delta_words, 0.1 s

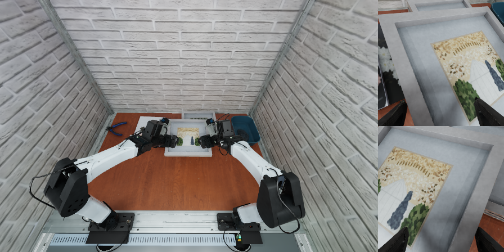R 101 645 427, -44 72 53, 87 21 44, 83. L -97 639 428, 45 69 58, 89 -24 -40, 83. Camera 802, 1 78 63, 100 -1 0

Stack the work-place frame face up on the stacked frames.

R left 11 up 2 away 15 tipnear 2 ccw 8 tipleft 6 close 2 L right 34 up 8 away 32 tipaway 2 cw 3 tipright 3 close 1
